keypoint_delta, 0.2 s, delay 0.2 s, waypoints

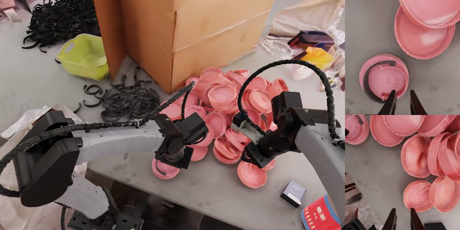R 221 572 321, -27 94 23, 78 7 62, 21. L 16 646 349, 9 96 28, 94 1 -34, 21. Camera 717, 0 77 64, 100 0 0

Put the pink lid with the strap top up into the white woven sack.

R498483502499499515505493522 L499498500506500500497500503
